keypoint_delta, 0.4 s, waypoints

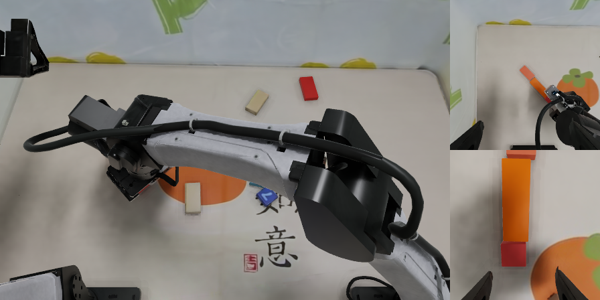R -147 573 238, -19 96 19, 71 0 71, 66. L -274 309 277, 3 90 43, 100 -2 -2, 92. Camera 619, 1 89 45, 100 -2 0

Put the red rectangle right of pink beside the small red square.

R660466564475482566512483532 L500500500500500500500499500
